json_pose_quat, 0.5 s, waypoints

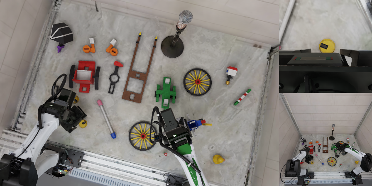R 266 -211 136, 25 -37 -89, -83 -55 -1, 32. L 176 260 48, -11 -24 -97, -88 48 -1, 60. Camera 236 -15 1139, 13 3 -99, 24 -97 0
{"right": {"position": [0.266, -0.211, 0.136], "rotation": [0.106, 0.857, -0.462, 0.204], "gripper": 0.032}, "left": {"position": [0.176, 0.260, 0.048], "rotation": [0.110, 0.505, -0.853, 0.073], "gripper": 0.060}}

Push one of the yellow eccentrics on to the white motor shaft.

{"right": {"position": [0.272, -0.223, 0.097], "rotation": [0.126, 0.841, -0.479, 0.218], "gripper": 0.019}, "left": {"position": [0.173, 0.263, 0.057], "rotation": [0.110, 0.497, -0.858, 0.071]}}
